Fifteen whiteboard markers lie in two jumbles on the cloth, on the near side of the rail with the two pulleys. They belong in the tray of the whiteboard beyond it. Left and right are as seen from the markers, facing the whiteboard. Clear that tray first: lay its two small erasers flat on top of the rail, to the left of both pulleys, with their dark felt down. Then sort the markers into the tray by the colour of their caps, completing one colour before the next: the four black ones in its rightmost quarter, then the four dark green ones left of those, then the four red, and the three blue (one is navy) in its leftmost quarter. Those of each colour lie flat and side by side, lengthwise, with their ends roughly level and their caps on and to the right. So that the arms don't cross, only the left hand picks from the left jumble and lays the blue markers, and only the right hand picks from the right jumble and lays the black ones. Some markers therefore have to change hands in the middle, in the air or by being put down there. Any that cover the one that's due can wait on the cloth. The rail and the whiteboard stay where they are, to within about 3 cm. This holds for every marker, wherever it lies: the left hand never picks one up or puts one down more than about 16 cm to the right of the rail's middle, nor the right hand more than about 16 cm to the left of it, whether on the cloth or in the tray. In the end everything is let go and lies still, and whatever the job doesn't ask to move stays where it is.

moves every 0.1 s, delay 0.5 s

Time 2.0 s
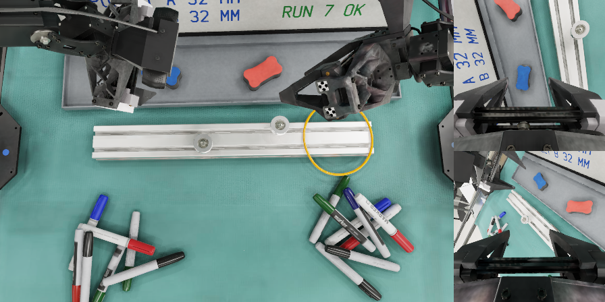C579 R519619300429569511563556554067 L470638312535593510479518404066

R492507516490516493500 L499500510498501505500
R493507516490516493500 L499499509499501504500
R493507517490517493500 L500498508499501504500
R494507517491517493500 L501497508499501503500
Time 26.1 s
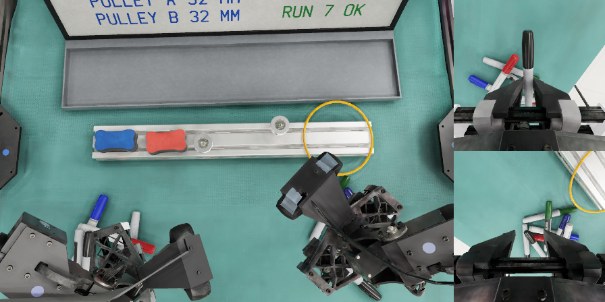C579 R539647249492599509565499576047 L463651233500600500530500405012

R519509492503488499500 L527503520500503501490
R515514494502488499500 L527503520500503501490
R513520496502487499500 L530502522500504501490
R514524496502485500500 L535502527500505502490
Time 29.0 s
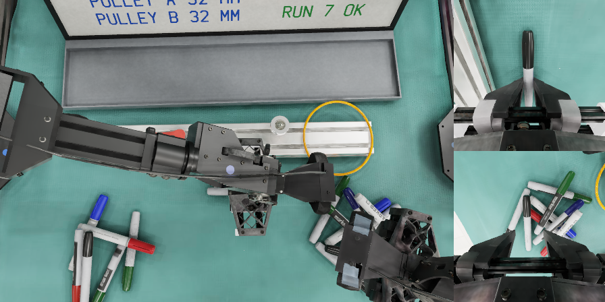C579 R553654241486599507528498596047 L504667266494600500502500400013

L503473502
L504459501500496497507
L505448500500492495507
L505455499500493494500
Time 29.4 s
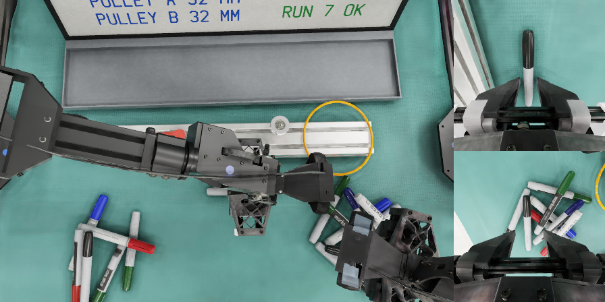C579 R553654241486599507528498596047 L503667266492600500502500400026

L495461494500488493513
L484464488500483493512
L486472489500488495507
L480483484500489495500
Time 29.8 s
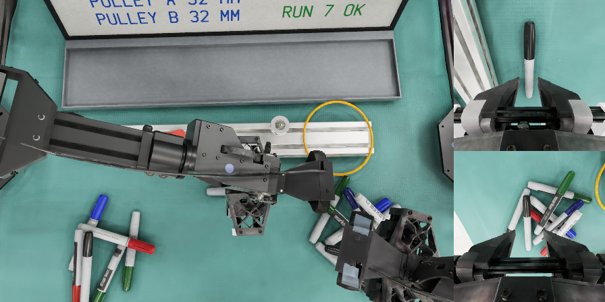C579 R553654241486599507528498596047 L503659266491600500506501400033

L472490482501485495500
L478491485501488495500
L477491484501488495500
L471494484501484496500
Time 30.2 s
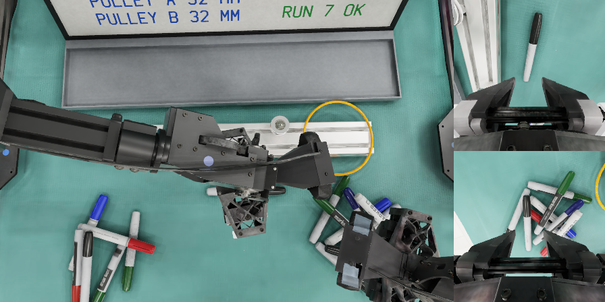C579 R553654241486599507528498596047 L498650264496600500523501403044

L477494487501488496500
L475494485501488496500
L471495483502485496500
L477495487501488496500
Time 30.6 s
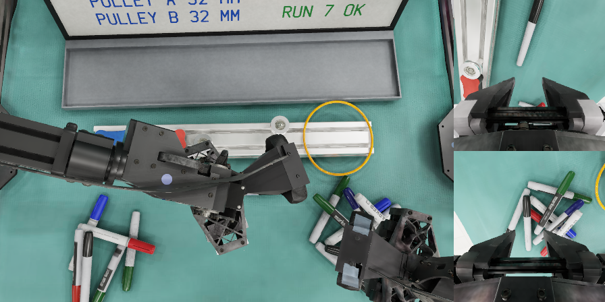C579 R553654241486599507528498596047 L491650260500600501537501407044

L475496485501489496500
L470497485502485497500
L477496488502488497500
L474497485502488498500
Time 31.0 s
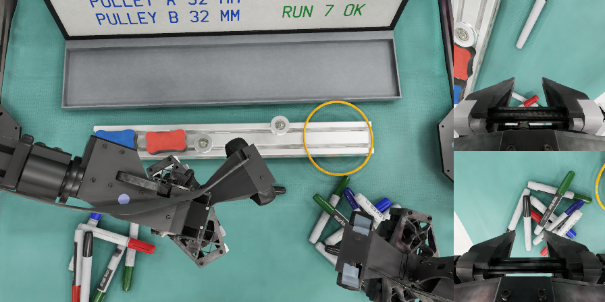C579 R553654241486599507528498596047 L481649255503600504555502417044

L470498484503485497500
L477498488502488498500
L474498485502489498500
L469500486503485498500
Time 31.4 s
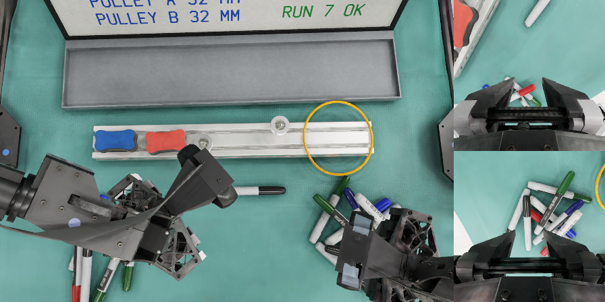C579 R553654241486599507528498596047 L472648250506600506568501426044

L476499489503489498500
L473500486503489499500
L469500486504485499500
L475500490504488499500
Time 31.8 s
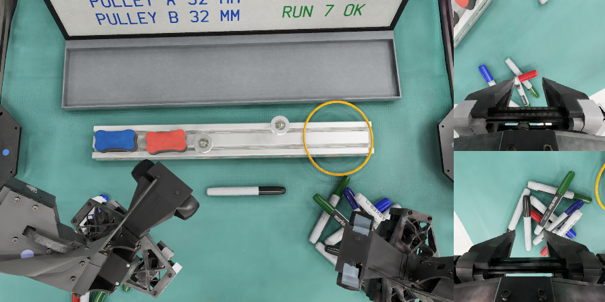C579 R553654241486599507528498596047 L463648245507599511581500442044

L474500489504490499500
L475500490503488499500
L474500490503488500500
L482501493503494500500
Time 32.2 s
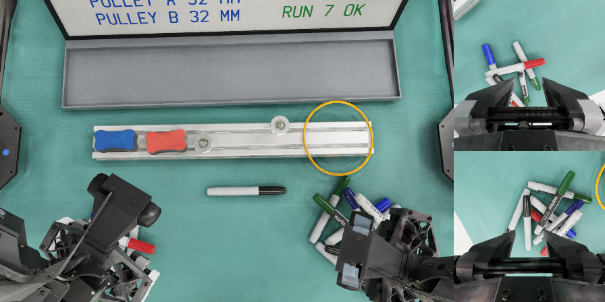C579 R553654241486599507528498596047 L455647241507599514590500456044

L485501495503495500500
L487501496502494500500
L486501496502494501500
L487501496502495501500
